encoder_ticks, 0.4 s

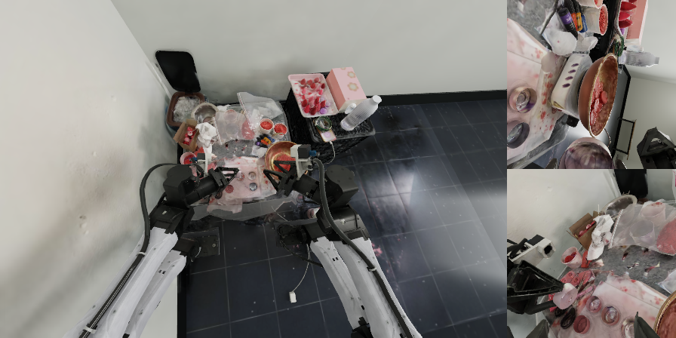R joints 6 39 28 -12 -39 16, 240 -94 214, 64 71 -30, 54 -69 -48, 59. L joints -18 59 26 2 39 -68, 249 34 153, 44 -81 -39, 16 -35 92, 37. Camera 112 2 654, 28 -8 -96, -11 -99 5
2121,2490,2369,1906,1604,2225,59,1838,2714,2341,2076,2495,1272,37

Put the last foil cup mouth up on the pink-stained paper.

2110,2534,2522,1624,1766,2070,60,1767,2714,2363,1976,2371,1538,32
